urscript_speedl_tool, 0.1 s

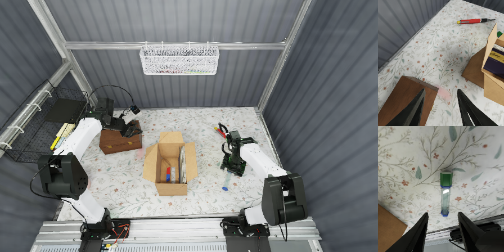R 204 796 363, -3 100 2, 92 4 -39, 55. L -259 675 545, 57 72 40, 56 2 -83, 56. Camera 877, 0 77 64, 100 0 0

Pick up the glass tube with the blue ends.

speedl(in_tool([0.001, 0.007, 0.001, -0.03, 0.01, 0.00]), a=5) # right
rq_move(98) # right
speedl(in_tool([0.001, -0.004, -0.001, 0.00, 0.00, 0.00]), a=5) # left
rq_move(99) # left
